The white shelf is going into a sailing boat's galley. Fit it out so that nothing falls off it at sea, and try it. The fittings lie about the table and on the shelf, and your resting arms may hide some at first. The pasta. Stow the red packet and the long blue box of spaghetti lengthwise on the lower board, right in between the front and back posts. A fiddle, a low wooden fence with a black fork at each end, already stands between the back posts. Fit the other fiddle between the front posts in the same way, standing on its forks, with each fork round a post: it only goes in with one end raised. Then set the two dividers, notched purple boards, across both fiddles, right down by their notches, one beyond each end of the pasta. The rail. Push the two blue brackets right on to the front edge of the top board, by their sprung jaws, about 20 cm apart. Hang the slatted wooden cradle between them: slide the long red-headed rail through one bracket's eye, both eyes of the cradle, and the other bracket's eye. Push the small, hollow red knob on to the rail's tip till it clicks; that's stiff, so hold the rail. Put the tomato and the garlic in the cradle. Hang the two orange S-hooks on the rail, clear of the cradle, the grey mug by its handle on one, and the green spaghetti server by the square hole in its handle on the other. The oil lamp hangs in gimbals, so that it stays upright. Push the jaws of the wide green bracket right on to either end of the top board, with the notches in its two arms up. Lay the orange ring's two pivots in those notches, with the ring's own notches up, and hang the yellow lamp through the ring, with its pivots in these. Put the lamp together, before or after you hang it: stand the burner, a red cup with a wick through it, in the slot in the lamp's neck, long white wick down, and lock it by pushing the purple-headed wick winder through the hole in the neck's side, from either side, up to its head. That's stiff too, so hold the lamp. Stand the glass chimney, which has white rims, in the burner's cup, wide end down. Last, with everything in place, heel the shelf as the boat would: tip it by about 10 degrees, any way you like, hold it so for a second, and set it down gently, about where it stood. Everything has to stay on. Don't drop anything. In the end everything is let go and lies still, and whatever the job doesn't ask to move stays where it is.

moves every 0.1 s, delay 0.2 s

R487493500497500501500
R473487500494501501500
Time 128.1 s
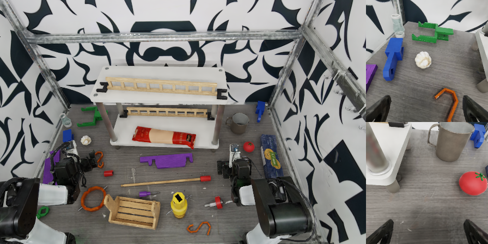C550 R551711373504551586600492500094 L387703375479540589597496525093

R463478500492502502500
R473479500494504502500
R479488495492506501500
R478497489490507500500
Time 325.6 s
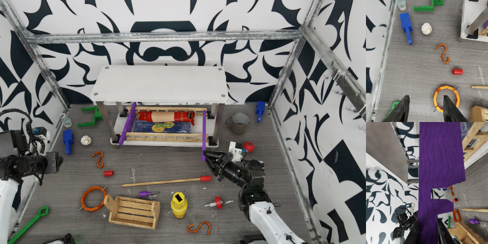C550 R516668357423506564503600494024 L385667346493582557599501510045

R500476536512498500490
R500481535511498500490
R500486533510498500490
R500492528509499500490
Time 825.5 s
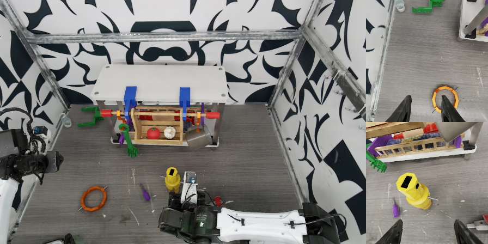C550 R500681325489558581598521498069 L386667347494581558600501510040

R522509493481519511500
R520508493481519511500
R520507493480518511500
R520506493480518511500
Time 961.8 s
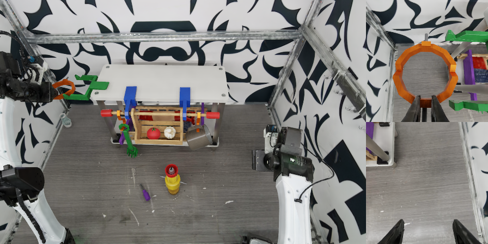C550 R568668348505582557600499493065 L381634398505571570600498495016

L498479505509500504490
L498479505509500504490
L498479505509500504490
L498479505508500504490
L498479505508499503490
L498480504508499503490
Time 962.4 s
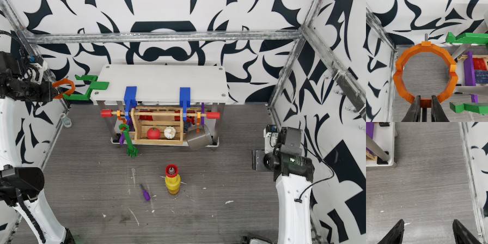C550 R568668348505582557600499493065 L381634398505571571600498495016

L498484504507499503490
L498486504506500503490
L498486503506500503490
L499485503506500503490
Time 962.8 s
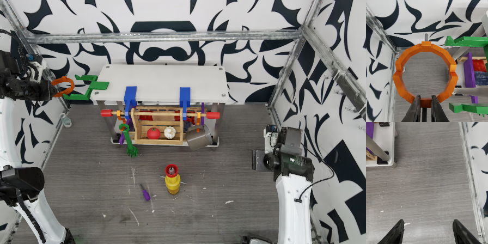C550 R568668348505582557600499493065 L381633398505570572600498495016

L499485503506499503490
L499485503506499503490
L499485503506499503490
L498485503506500503490
L498485503506500503490
L498485503506500503490
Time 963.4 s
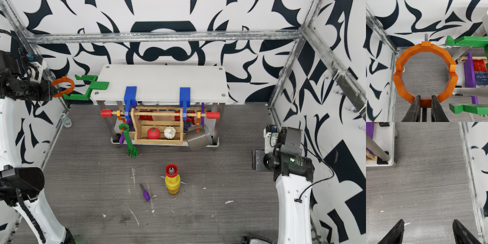C550 R568668348505582557600499493065 L381633398505570572600499495016

L501481504508500503490
L503477505511501504490
L503477505510501504490
L502477504510500504490
L501479503508500503490
L500483501506500503490
L500488500504500502490
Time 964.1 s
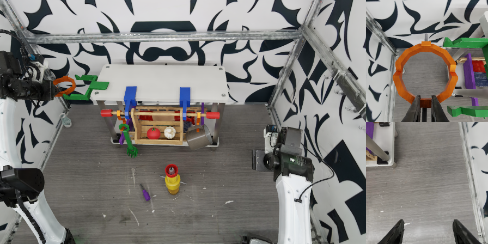C550 R568668348505582557600499493065 L382633399505568573600499494015

L501488499504500502490
L501488499504500502490
L501488500504500502490
L500488499504500502490
L500488499504500502490
L501488499504500502490
L500488500504500502490
L500488500504500502490
L500488500504500502490
L500488499504500502490
L500488500504500502490
L500488500504500502490
L500488500504500502490
L500488500504500502490
L500484499506500502490
L501480499508500503490
L501481499507500503490
L500485500506500502490
L499494502503500501490
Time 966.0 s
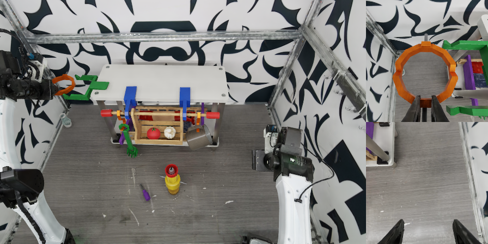C550 R568668348505582557600499493065 L382630399504566575600501494015

L498501504501500501490
L498504504500500500490
L498504504
L498504504
L498504504
L498504504
L498503504
L499501503
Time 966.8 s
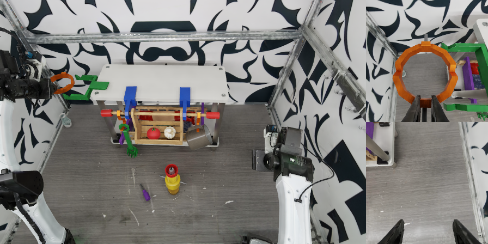C550 R568668348505582557600499493065 L382629398504565576600501494015

L499500503
L499500503
L499500503
L499500503
L499500503
L499500503
L499500503
L499500503
L499501502
L499501502
L499502502
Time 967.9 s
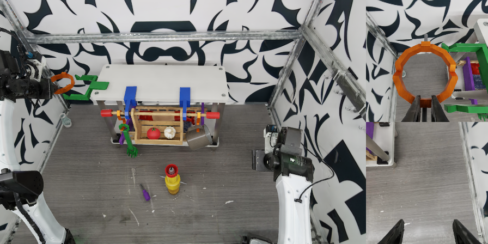C550 R568668348505582557600499493065 L382629399504565576600501494015

L499502501
L499502501
L503502501
L508502500498500500490
L511502500
L514502499
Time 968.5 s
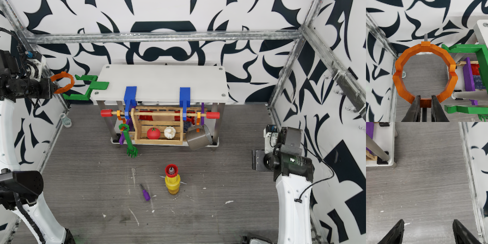C550 R568668348505582557600499493065 L383629399504565576600501494016

L513503498
L512503498498498499490
L511503497498498499490
L513499496
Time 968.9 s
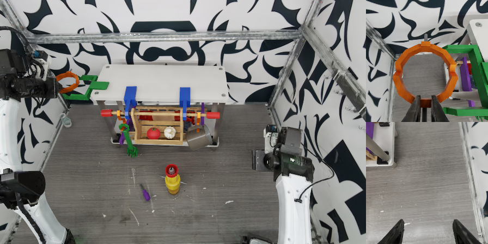C550 R568668348505582557600499493065 L387630400505566575600501492015

L509498495
L508496495
L507493494
L508493494
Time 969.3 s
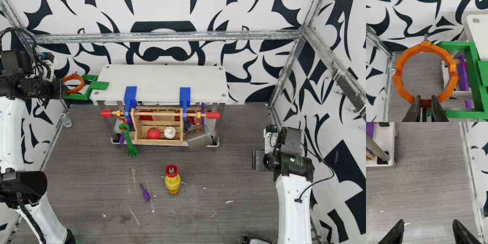C550 R568668348505582557600499493065 L390631400505567574600501492016

L509494494
L508494494
L507493494
L504492495
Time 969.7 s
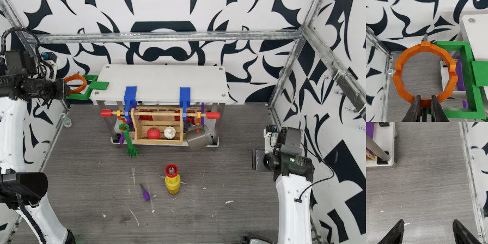C550 R568668348505582557600499493065 L393632400506567574600500492015

L502492495
L500492495
L500492495
L501492495
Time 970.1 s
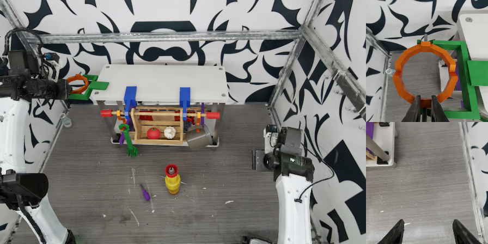C550 R568668348505582557600499493065 L395632400505567574600500492015

L501492495
L501492495
L501492495
L500492495
L500493496
L500496497
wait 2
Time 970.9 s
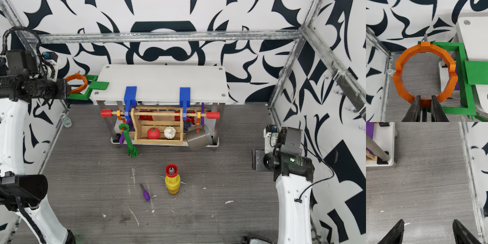C550 R568668348505582557600499493065 L395630399505566575600501493015

hold
hold
hold
L500502499499501500490
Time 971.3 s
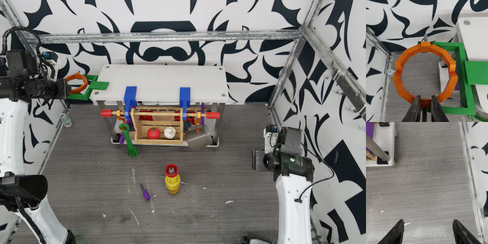C550 R568668348505582557600499493065 L395630399505566575600501493015

L500504500
L499506501498502500490
L498508501498502500490
L498509502498503500490
L498510502497504500490
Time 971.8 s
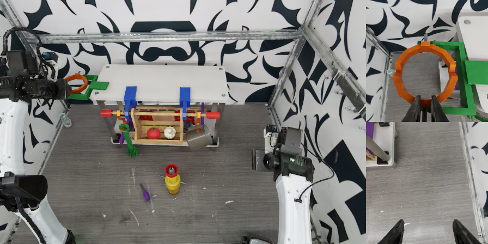C550 R568668348505582557600499493065 L395630399505566575600500493015

L499507502498504501490
L499505502499503501490
L498505502
L498505502
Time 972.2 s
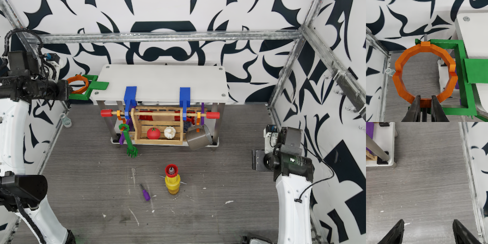C550 R568668348505582557600499493065 L395632399506567574600500491015

L498505502
L498506502
L498505502
L498505502
L498504502
L498504502
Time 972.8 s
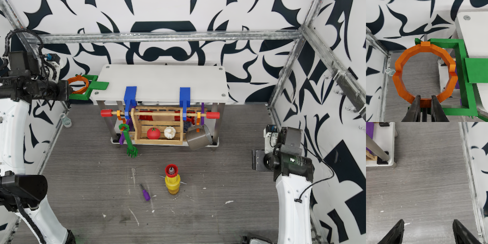C550 R568668348505582557600499493065 L395632399506568573600500491015

L498504502
L498504502
L498503502
L498504502
L498503502
L498503502
L498503502
L498503502
L498503502499502500514
L498504502499502500510
L498503502499502500508
L498505501
L498506500
